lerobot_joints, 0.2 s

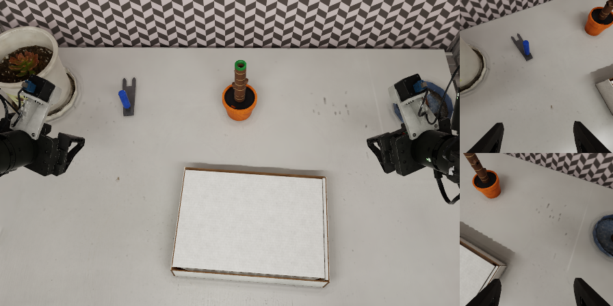R joints -6 77 65 -37 -21 -23, 371 -283 200, 63 29 -72, 41 -91 0, 70. L joints 10 78 65 -38 24 26, 367 298 198, 63 -30 -72, -42 -91 2, 70. Camera -1 -5 851, 46 1 -89, 1 -100 0
{"right_j1.pos": -6.0, "right_j2.pos": 77.3, "right_j3.pos": 65.2, "right_j4.pos": -37.2, "right_j5.pos": -20.8, "right_j6.pos": -22.6, "right_grip.pos": 75, "left_j1.pos": 9.8, "left_j2.pos": 77.8, "left_j3.pos": 65.3, "left_j4.pos": -38.5, "left_j5.pos": 23.7, "left_j6.pos": 25.6, "left_grip.pos": 75}

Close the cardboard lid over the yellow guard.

{"done": true}
